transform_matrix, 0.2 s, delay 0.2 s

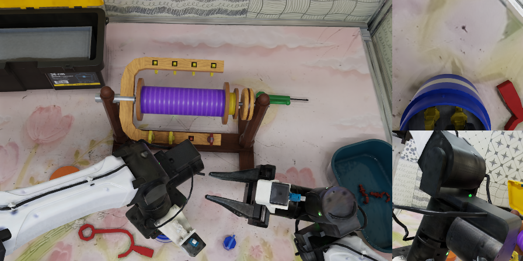R 180 -71 242, 14 98 16, 95 -18 24, 30. L 152 19 71, -19 -14 -97, -69 73 2, 6. Camera -3 -11 843, 43 -4 -90, -1 -100 4
right matrix: -0.265 0.954 0.140 0.180 -0.121 -0.177 0.977 -0.071 0.957 0.242 0.162 0.242; gripper: 0.030
left matrix: -0.702 -0.688 -0.185 0.152 -0.673 0.726 -0.145 0.019 0.234 0.023 -0.972 0.071; gripper: 0.006

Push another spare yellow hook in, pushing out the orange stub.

right matrix: -0.272 0.947 0.168 0.190 -0.111 -0.205 0.972 -0.051 0.956 0.246 0.161 0.246
left matrix: -0.679 -0.705 -0.205 0.155 -0.665 0.709 -0.235 0.019 0.311 -0.023 -0.950 0.142; gripper: 0.000
